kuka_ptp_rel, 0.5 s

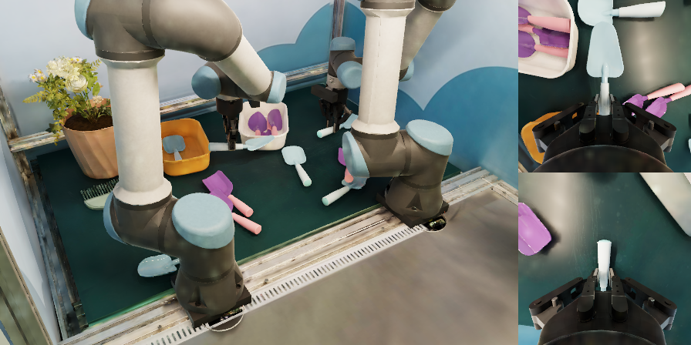R joints -205 -78 134 -146 -90 -127, 426 -351 29, 1 1 -100, 98 22 1, 20. L joints -229 -82 123 -130 -90 58, 400 50 101, -1 1 -100, -96 29 1, 20. Camera -633 538 830, 70 -40 -59, -49 -87 0

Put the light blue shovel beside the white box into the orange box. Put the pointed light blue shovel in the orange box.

R: PTP_REL {A1 -0.02, A2 0.00, A3 -0.01, A4 0.11, A5 0.00, A6 0.00}
R: GRIP(0.1)
L: PTP_REL {A1 10.50, A2 9.23, A3 -11.70, A4 2.14, A5 0.34, A6 48.76}
L: GRIP(0.0)
